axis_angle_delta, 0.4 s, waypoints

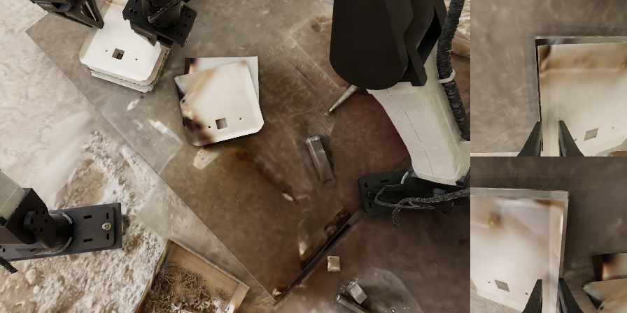R 327 111 53, 10 29 -95, -41 -86 -30, 16. L 388 235 54, -10 -26 -96, -41 -87 28, 17. Camera -10 2 516, 21 -1 -98, -12 -99 -1

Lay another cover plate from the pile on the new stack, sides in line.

right position: 1.9 2.4 0.7; rotation: 0.70 -0.68 0.19 7.8; gripper: 1.6
left position: -2.1 -2.5 -0.4; rotation: -0.68 0.73 0.07 7.4; gripper: 1.6
